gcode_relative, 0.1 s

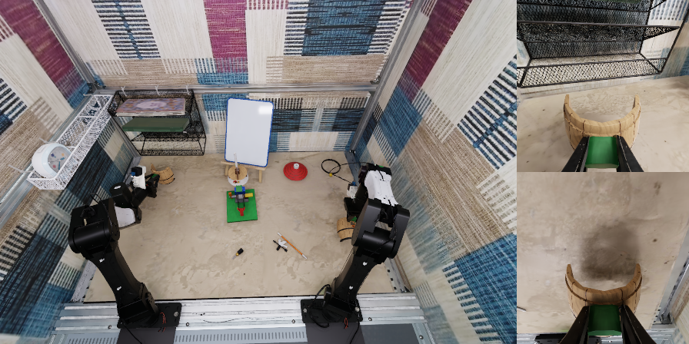R 297 -438 86, -15 3 -99, -9 -100 -1, 26. L 515 391 106, 95 -27 -17, -27 -96 0, 26. Camera -107 -65 902, 62 -1 -78, -2 -100 -1

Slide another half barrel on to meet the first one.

T1 G91 G1 X3.8 Y8.0 Z3.8 A1.6 B-1.7 C1.7 S0.0
T2 G91 G1 X-3.2 Y-11.0 Z5.9 A-0.1 B-0.2 C-2.9 S0.0
